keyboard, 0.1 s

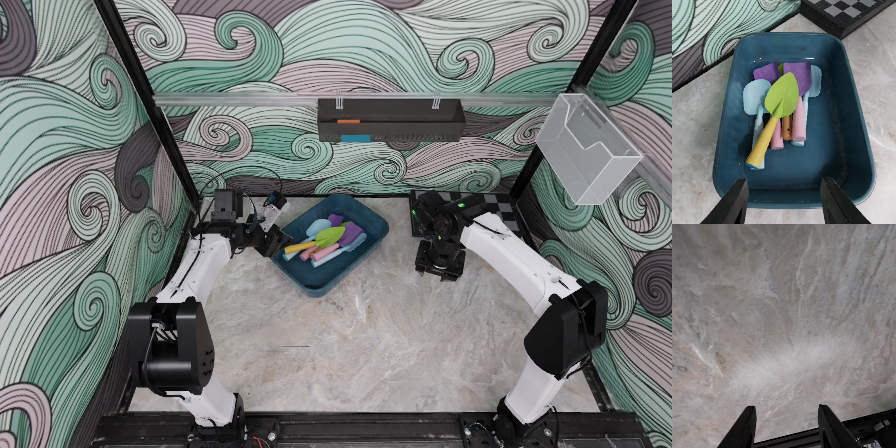R 232 704 436, 3 100 9, 94 0 -33, 46. L -142 688 545, 54 66 53, 71 -2 -71, 53. Camera 884, 0 76 65, 100 0 0

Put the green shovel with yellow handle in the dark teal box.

esc
